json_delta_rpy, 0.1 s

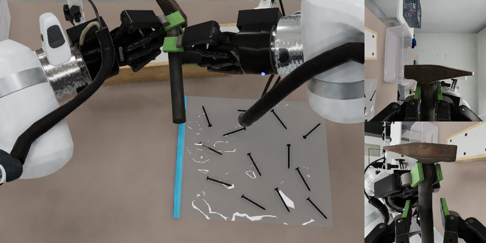R 447 -9 238, 25 89 -39, 12 -43 -90, 45. L 498 -6 239, 46 -89 -2, -1 -3 100, 23. Camera 15 -10 854, 45 -1 -89, -1 -100 0

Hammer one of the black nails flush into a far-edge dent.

{"right": {"position": {"x": -4.1, "y": -16.6, "z": 6.6}, "rotation": {"roll": -0.2, "pitch": 0.0, "yaw": 0.3}, "grip": 0.52}, "left": {"grip": 0.00}}
